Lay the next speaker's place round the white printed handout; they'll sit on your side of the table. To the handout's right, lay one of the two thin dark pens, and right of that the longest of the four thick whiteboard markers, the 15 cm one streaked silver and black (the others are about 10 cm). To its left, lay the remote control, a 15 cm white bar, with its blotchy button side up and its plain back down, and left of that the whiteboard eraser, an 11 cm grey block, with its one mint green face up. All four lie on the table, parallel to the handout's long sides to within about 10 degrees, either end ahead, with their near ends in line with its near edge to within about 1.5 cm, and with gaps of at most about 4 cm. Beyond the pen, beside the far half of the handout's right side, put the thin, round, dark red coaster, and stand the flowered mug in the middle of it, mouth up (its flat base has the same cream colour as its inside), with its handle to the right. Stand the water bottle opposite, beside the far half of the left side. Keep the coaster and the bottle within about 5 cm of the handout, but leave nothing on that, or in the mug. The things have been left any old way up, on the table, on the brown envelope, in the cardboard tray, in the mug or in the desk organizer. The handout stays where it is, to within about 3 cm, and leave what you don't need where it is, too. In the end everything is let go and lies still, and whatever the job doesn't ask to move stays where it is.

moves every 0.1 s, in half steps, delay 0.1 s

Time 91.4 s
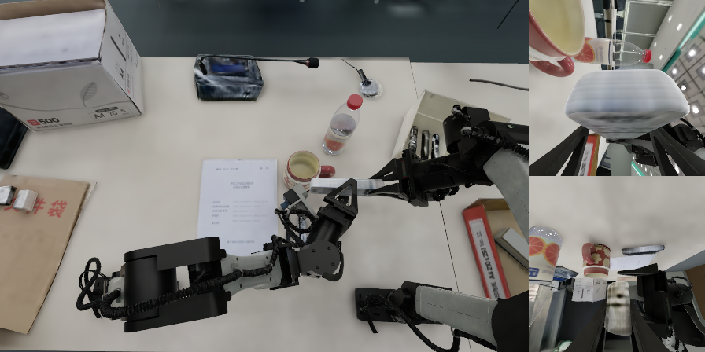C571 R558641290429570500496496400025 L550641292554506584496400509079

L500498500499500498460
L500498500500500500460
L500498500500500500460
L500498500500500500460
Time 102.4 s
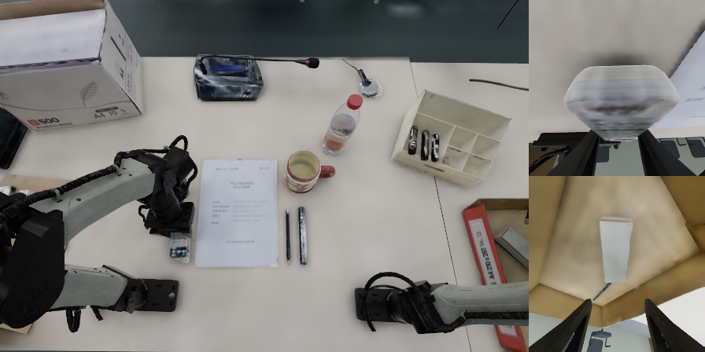C571 R668660260518597484571499571068 L450676270500592460600499499047

L488500488496504506490
L492498493
L495496494
L496496495
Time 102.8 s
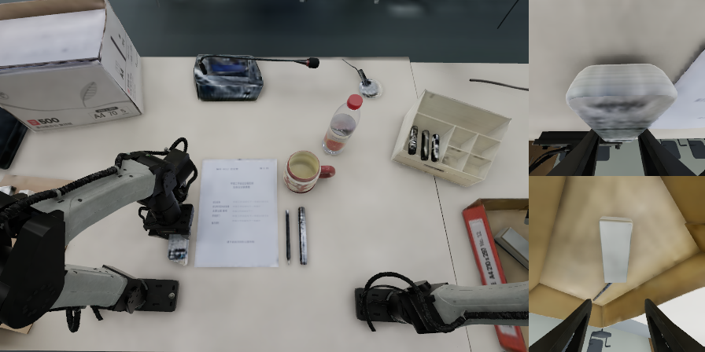C571 R668660260518597484571499571068 L449677269498591459600501499047

L496498495
L496498495
L496496495
L497496497
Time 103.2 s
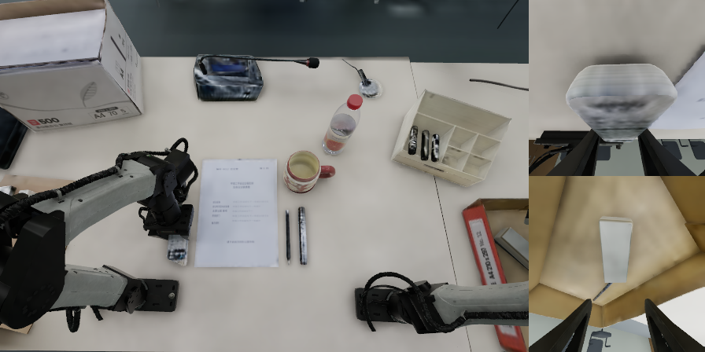C571 R668660260518597484571499571068 L449677268497591459600502498047

L499498498
hold
hold
L502498499
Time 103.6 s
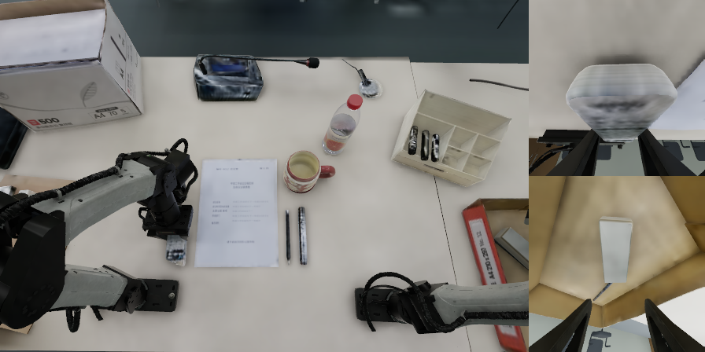C571 R668660260518597484571499571068 L448677268496591459600503497047

L504498498
L504498498
L504498498
R497524499500502500509 L504498498
R496548495500504500509 L504498498
R491568495 L504498498
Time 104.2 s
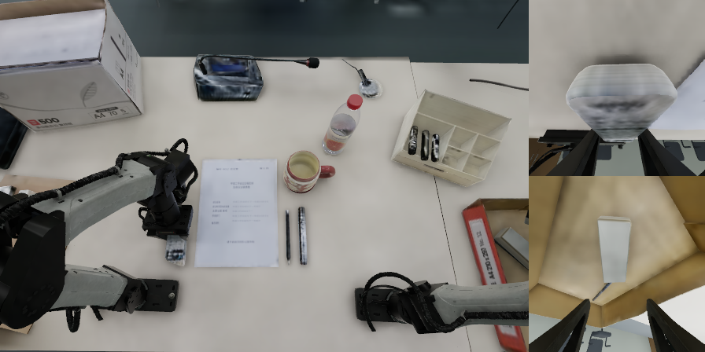C571 R668660261519597484571498571075 L448677268496591459600503497047

R486576493499506503500
R491566495
R497548497
R497540499
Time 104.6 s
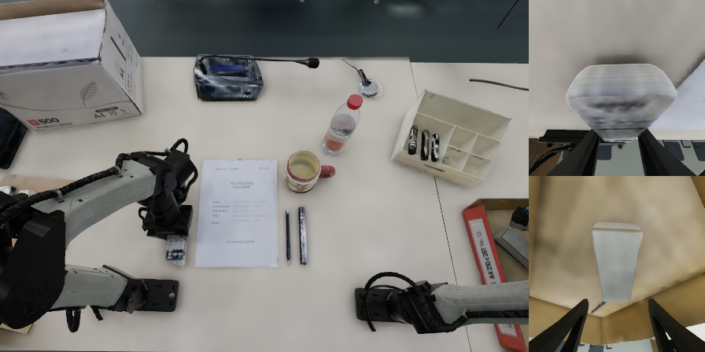C571 R667670260517597484572499570077 L448677268496591459600503497047

R495536498
R491536495
R489536494
R487534495
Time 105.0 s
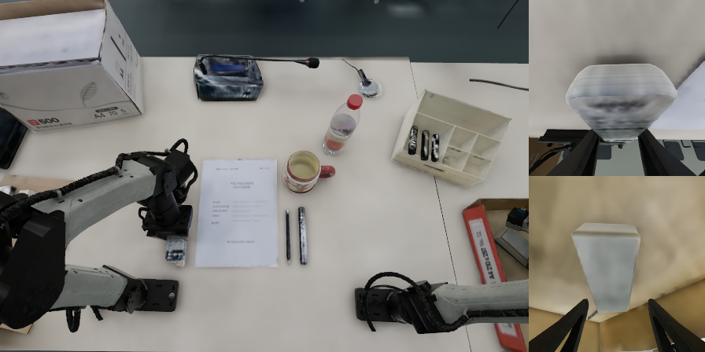C571 R668673261519597485572497570077 L448677268496591459600503497047

R486534493
R486532493
R486526493
R486522493
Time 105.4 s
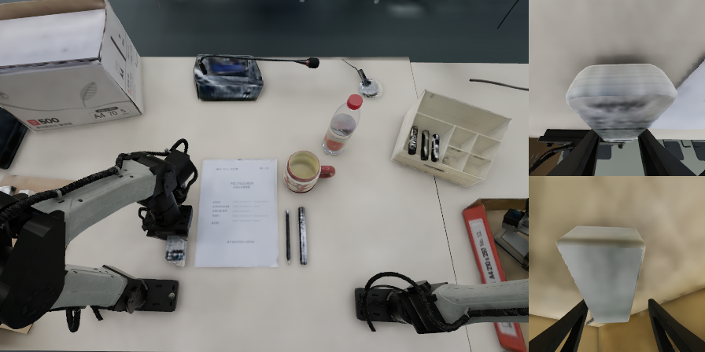C571 R668676261519597485572497570077 L448677268496591459600503497047

R484518494
R483518492498502505500
R481518491498502505500
R481518491498502505500
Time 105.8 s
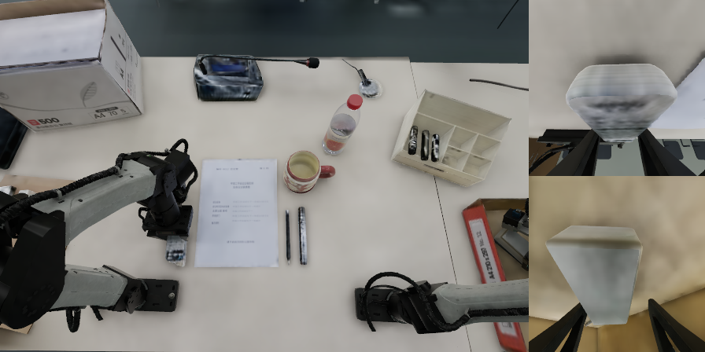C571 R669677261520597485572496569077 L448677268496591459600503497047

R483514492498502505500
R494506496
hold
hold
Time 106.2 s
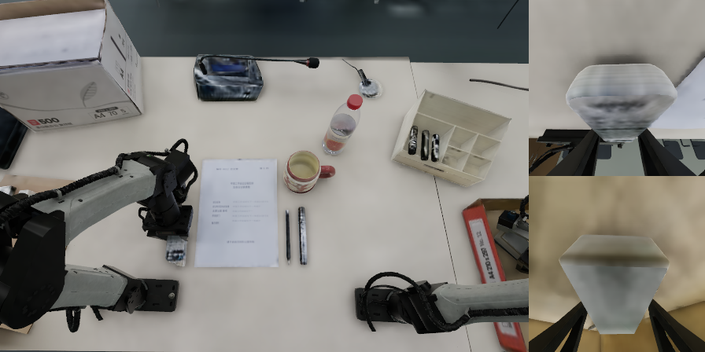C571 R667678260518597484572498569077 L448677268496591459600503497047

hold
hold
R499500498500500500460 L501500502500498500528
R499500498500500500460 L501500502500498500528
R500500500500500500460 L501500502500500500524
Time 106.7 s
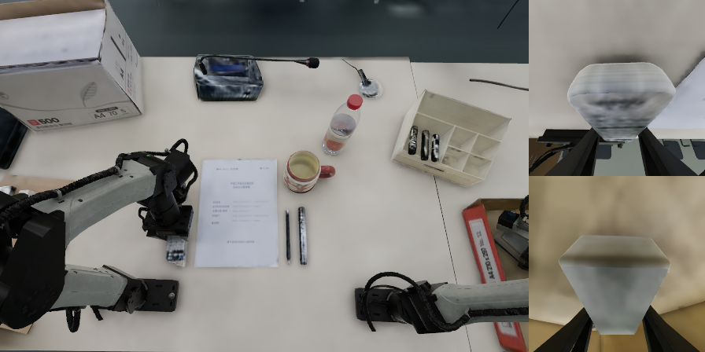C571 R667679260518597484572498569051 L448677268496591458600503497061

R500500500500500500460
R500498500500500500460
R500498500500500500460
R500470500 L498482501
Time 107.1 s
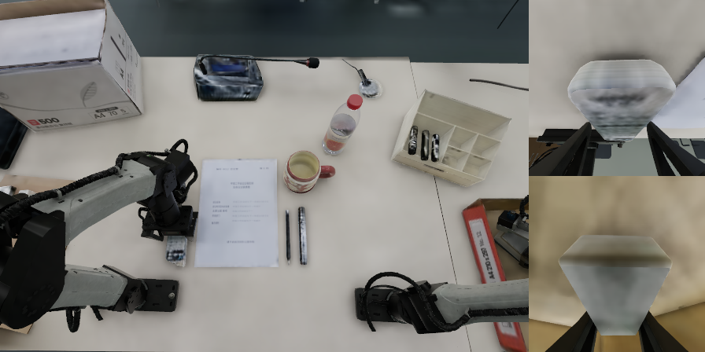C571 R667679260518597484572498569045 L448677268496591458600503497073

R499442498 L497466497
R497398499 L497432493
R501358502 L496406491
R490342511506498495490 L506398495507504492500
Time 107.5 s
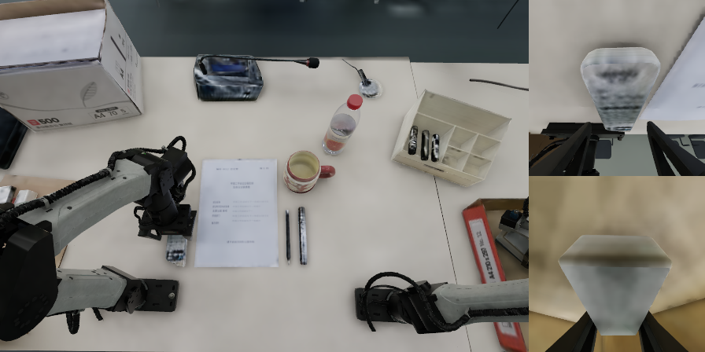C571 R666674260515597483573501569045 L448671268497591460600502497073

R471344518511498495490 L517402494511508486500
R440380528517494499490 L530426497516512477500
R423412543522492501490 L544448504519516474500
R412440557528488503490 L552468511523518469500
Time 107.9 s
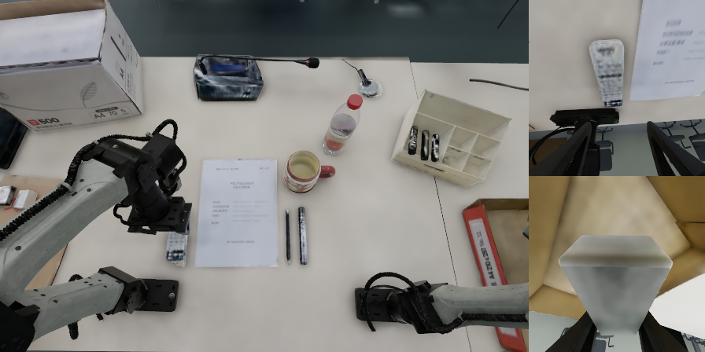C571 R666655261520597487572494569045 L451656269504595469600494495073

R405460562532488503490 L558476521526518466500
R404472560534488506490 L564478532531518463500
R408474563537488505490 L570480540537520461500
R413470565538488502490 L574480545541522459500
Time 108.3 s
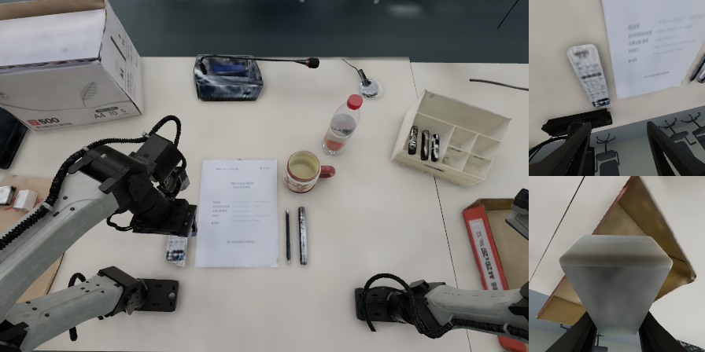C571 R652652269518598499569488572045 L457652269514596477598482487073

R416470566540488501490 L575480547540522457500
R418468567541488503490 L576482544540522457500
R420470566541488503490 L574484541541524459500
R417470563540486506490 L575484538541524459500
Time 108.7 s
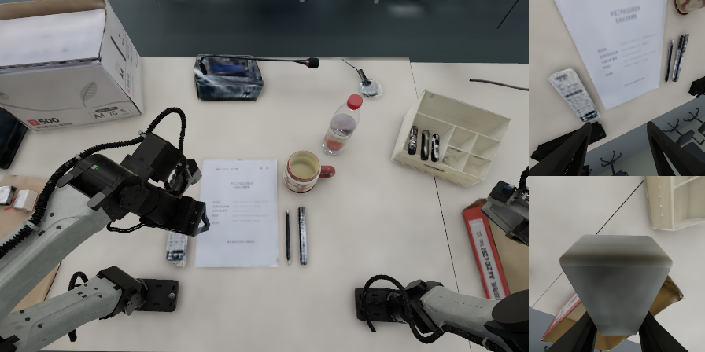C571 R638651275514598514565481573045 L465649272529595489592469475073

R413470560539486508490 L577480542542524458500
R412468558540486510490 L577476542543526456500
R409468556539486513490 L578474541543526456500
R407470552540486515490 L579470538545526455500
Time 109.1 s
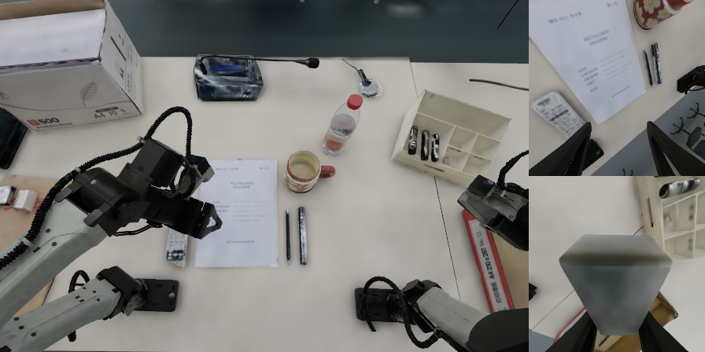C571 R625650281507596526562475575045 L472648274543590498583460461073

R406468548538484515490 L581468537546528457500
R404468545537484518490 L579464538548528456500
R403468543537482518490 L579460536550528455500
R401468539536482521490 L578458534549528453500
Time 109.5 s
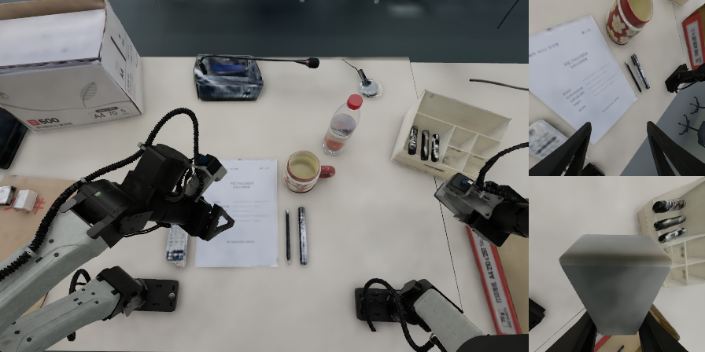C571 R611649285497593538559471576045 L480647276556583505571455447073

R401468537534482522490 L578454530551528452500
R399466534533482524490 L578450530551530452500
R397466530532480527490 L576446526553530453500
R397464526531480528490 L575442525553530453500
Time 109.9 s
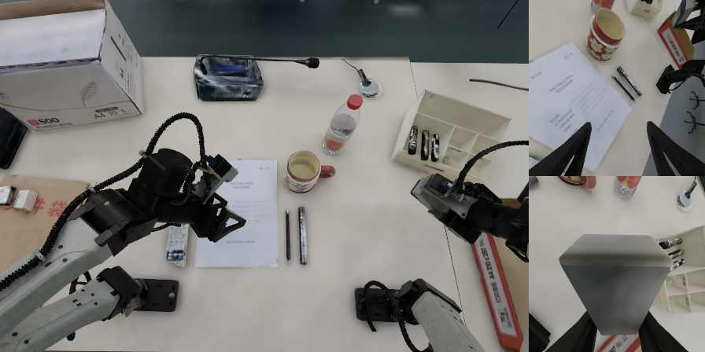C571 R597649288484588545555470578045 L487646277569572509558453433073

R396464524530478530490 L574444521553530453500
R397464519530478530490 L572442517552530451500
R395464516528478531490 L568444514552530451500
R395462511526476532490 L567444511553530453500
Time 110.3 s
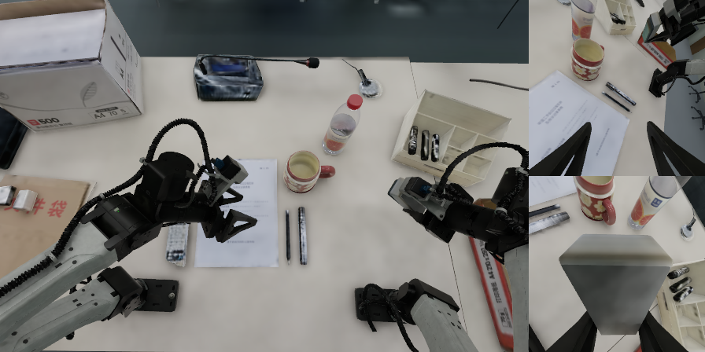C571 R582648289468582548551471581045 L494643278580559510542457420073

R394458510525476535490 L566446509553530453500
R396458504523474536490 L562444506555530452500
R394458501521474536490 L559442503555530452500
R395456498520472539490 L555440499556528454500
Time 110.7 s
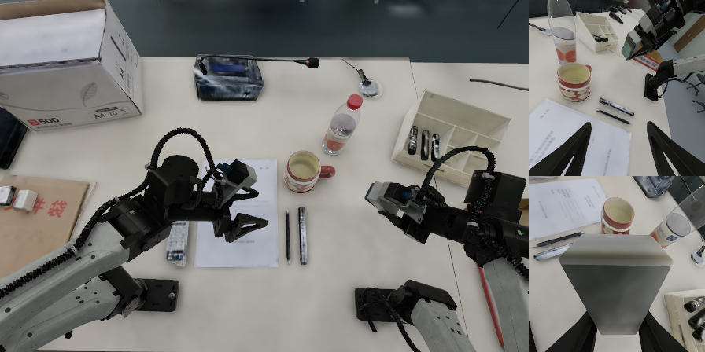C571 R567648288452574547544474586045 L501641278589545508525465410073

R395456493519470540490 L553436495558528453500
R398454490517470541490 L549438491557528452500
R398452485515468542490 L546440490555528452500
R426452493515476533490 L533446491546522461500
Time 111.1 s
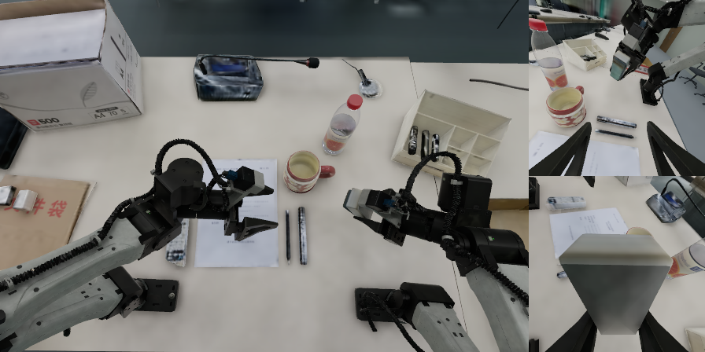C571 R552648285436566539536480591045 L507639278595530503510479403073

R433450494514478531490 L528444489544520462500
R437452492515478528490 L523446487543518465500
R433456485513474529490 L522456485541518465500
R448458489514478525490 L517464485536514472500
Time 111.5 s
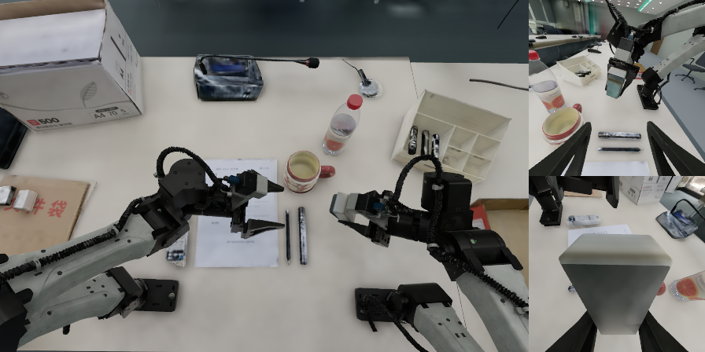C571 R543647283426559533529484594045 L511635278598519498500491400073

R456456492514482525490 L514466487532512474500
R459460493513482523490 L511466486530510475500
R459464488510480522490 L510472489527510477500
R462464489511482519490 L510474489526510479500
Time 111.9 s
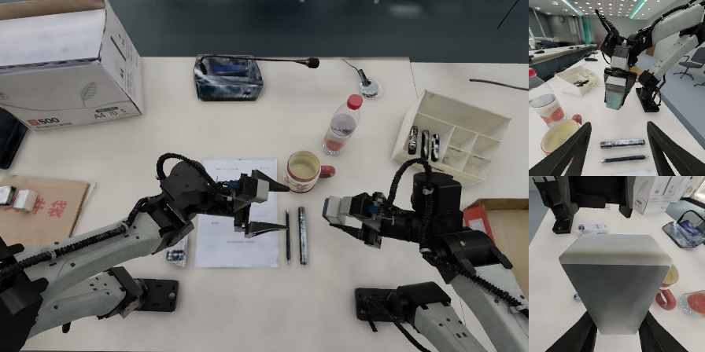C571 R538645282420553528525486596045 L513633277599513494494499400073

R464462490511482519490 L508476490524508480500
R466466489510482517490 L508476490524508480500
R466466489510482517490 L508476490524508480500
R469466490510484517490 L507476490524506480500
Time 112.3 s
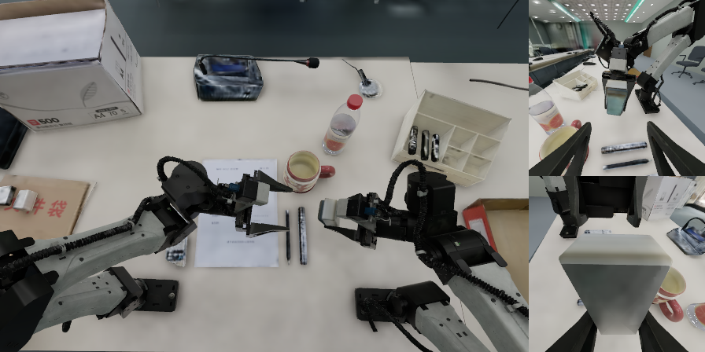C571 R535644280417550524521487597045 L514633276599510492491503400073

R474466492512486516490 L505476491522506481500
R480468494511488515490 L505476491519504484500
R482468495513490514490 L504480494517504485500
R484468494512490512490 L504482494516502486500
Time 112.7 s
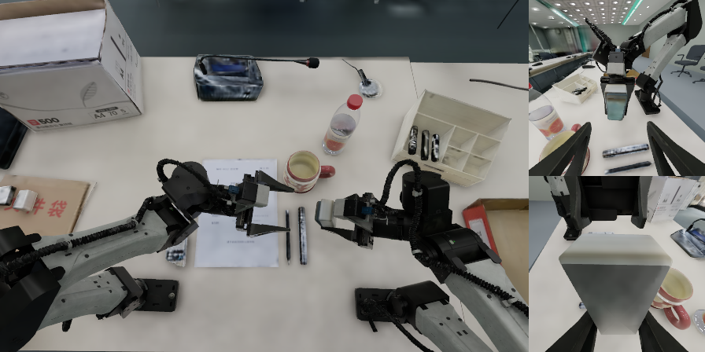C571 R533645280416549522519489598045 L514632276599508490490506401073

R484470494512490512490 L504482494516502486500
R484468494512490512490 L502482495514502487500
R487470495511490510490 L499482498513500490500
R492478497510494507490 L499484498509500491500
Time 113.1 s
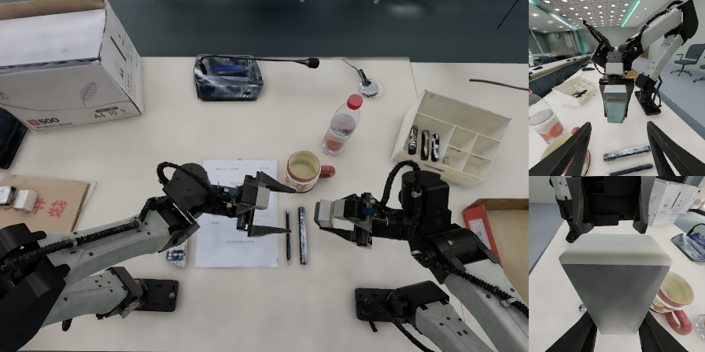C571 R532643280414546521517488598045 L515632276599506489489509401073

R497484499506496504490 L500488500507500492500
R498490501 L500492500505500496500
R501494502
R501496502
